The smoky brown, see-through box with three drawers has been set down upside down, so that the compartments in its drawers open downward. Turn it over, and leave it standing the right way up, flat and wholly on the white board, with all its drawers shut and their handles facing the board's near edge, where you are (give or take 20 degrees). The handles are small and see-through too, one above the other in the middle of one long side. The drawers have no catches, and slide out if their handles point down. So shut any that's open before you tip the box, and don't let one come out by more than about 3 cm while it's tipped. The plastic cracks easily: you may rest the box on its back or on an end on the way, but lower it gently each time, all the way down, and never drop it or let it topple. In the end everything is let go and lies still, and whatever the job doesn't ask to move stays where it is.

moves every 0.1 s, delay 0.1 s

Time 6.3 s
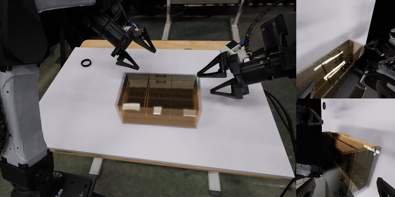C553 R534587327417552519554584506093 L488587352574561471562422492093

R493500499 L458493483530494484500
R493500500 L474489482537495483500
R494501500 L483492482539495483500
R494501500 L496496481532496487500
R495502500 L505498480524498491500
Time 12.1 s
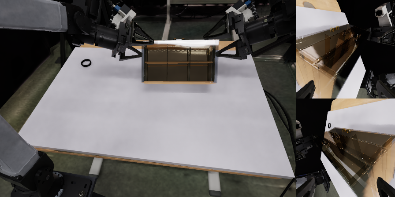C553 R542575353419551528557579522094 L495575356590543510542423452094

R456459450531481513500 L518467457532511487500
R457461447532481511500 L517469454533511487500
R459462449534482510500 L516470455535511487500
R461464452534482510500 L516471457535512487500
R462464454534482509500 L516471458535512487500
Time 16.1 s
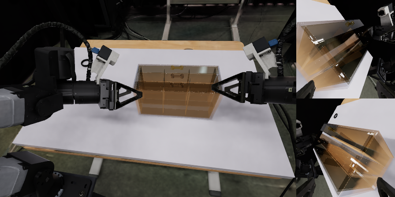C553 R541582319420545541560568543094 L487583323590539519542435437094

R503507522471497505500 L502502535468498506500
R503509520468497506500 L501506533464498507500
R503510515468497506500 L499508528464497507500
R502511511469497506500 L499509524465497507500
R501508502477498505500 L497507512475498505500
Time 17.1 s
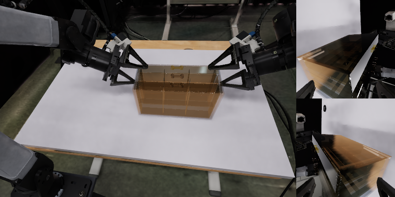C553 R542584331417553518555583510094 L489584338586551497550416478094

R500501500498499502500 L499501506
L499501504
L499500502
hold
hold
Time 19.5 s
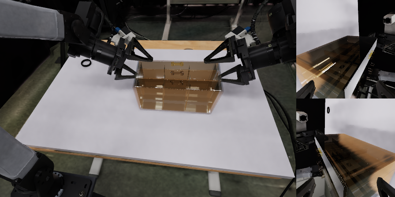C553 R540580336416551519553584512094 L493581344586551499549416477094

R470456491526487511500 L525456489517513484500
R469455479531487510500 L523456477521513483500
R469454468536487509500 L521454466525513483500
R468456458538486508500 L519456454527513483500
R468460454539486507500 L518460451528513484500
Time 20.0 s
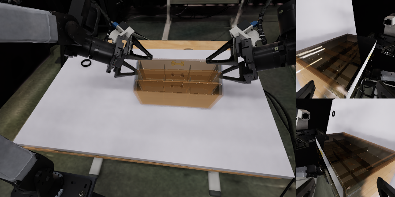C553 R539577329416547528554579529094 L493577338587549504547418467094

R468465455538486507500 L518464452528512484500
R469469456538487507500 L517468454527512484500
R469471458532487507500 L517471455523512485500
R470473458526486508500 L517473456519513486500
R471475460520486508500 L517476457514513487500
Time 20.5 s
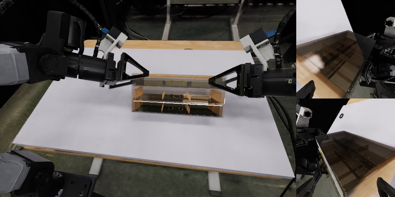C553 R537577315418540541557565550094 L491576325588545514545427450094

R471477459516486509500 L516478457512513487500
R472479460513486509500 L516481459509514487500
R472480461511485509500 L516483460508514487500
R473482464509485510500 L517484463507514488500
R473483465508485510500 L516486464506514488500
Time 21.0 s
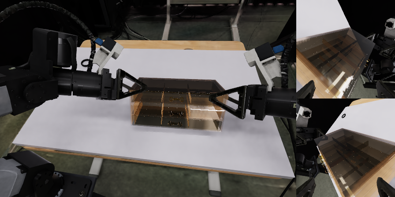C553 R536579307419538545559560555094 L490577316589542518545430445094

R473484466507484510500 L516487465505514488500
R473485467507484510500 L516488466504514488500
R473485468506484510500 L516488468504514489500
R474483469507484510500 L516486470504514489500
R475479472508485511500 L516482473506514488500
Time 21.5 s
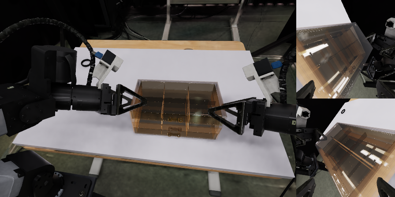C553 R536585301420540544559561552094 L489582310588545516546428448094

R475476475509485511500 L516479475507514487500
R476474478510485511500 L516476478508513487500
R476476478508485510500 L516479478507513488500
R477479477507484510500 L515481477505513488500
R477481476506484510500 L515482477504514489500
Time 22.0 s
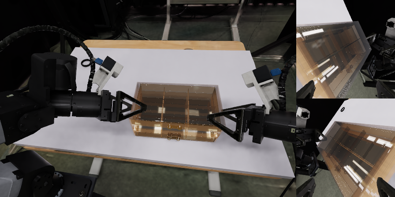C553 R535585299420540545560561552094 L489583308588544518546429447094

R477483475505484509500 L515485476503514489500
R478486474504485509500 L514487476502513490500
R478488473503485509500 L514488475502513490500
R478487474503484509500 L514488476502513491500
R478487475502484509500 L514488477501514491500
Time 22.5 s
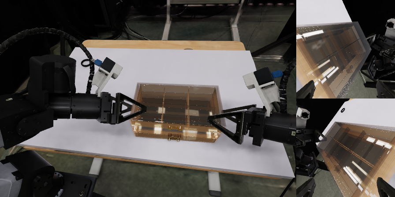C553 R535585299420539546560560553094 L489583307588543519546429446094

R477487475502484509500 L514488477501514491500
R477487475502484509500 L514488477501514491500
R477487476501484509500 L514487477501514491500
R478487476501484509500 L514487477501514491500
R477487475501484509500 L514487477501514491500
R477487475501484509500 L514487477501514491500
R484490482501488506500 L509491483501510493500
R490493488501492504500 L505494489500507495500
R496497493500496502500 L501497494500504498500
R502500499500500500500 L498500499500501500500
R509500498 L491500500
R515499497 L485500500
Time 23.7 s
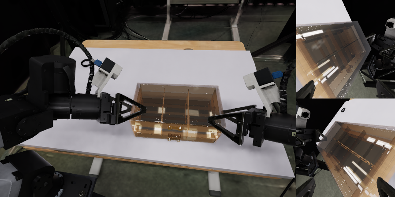C553 R536586298420539545559560553094 L488584307588544517546428447094

R528490496 L473491503
R536482493 L465482502503502499500
R530465492502497500500 L470464499504504499500
R517456488501494500500 L480454491503507499500
R502469485499493500500 L493467485502508499500
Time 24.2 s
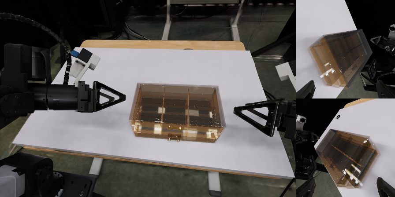C553 R549576300422537550562559552094 L476574313587543523548429448094

R498489485498494500500 L499487484499507500500
R497505488496497500500 L500504486497504501500
R499505493 L500505490498503500500
R500502496 L501501494
R500501498 L501500496
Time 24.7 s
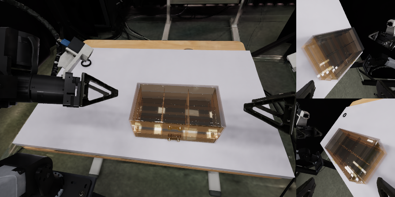C553 R549572297419538545558561554094 L475570309588543517545428447094

L500501498
hold
hold
hold
R500502500 L500502500
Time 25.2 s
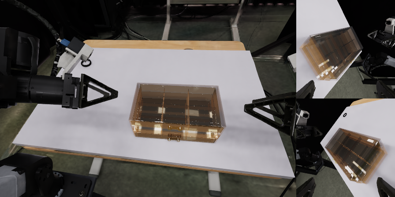C553 R549572296419538545558561554094 L476570309589542517544429445094

L500502500
hold
hold
hold
hold
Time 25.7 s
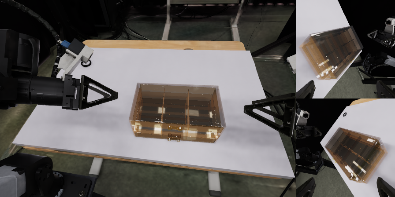C553 R549573296419538545558561554094 L476571308589543516544429446094

hold
hold
hold
hold
hold
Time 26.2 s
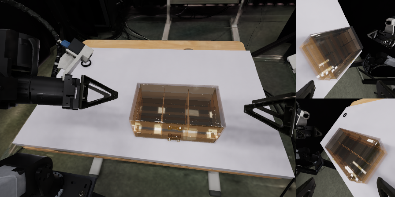C553 R549572296419538545558560554094 L476571309589542517544429446094

hold
hold
hold
hold
hold
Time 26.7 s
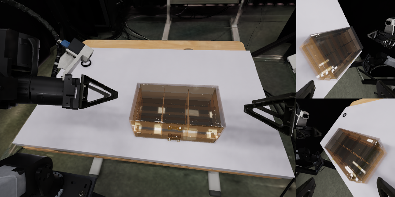C553 R549573296419538545559560554094 L476570309589542517544428446094

done
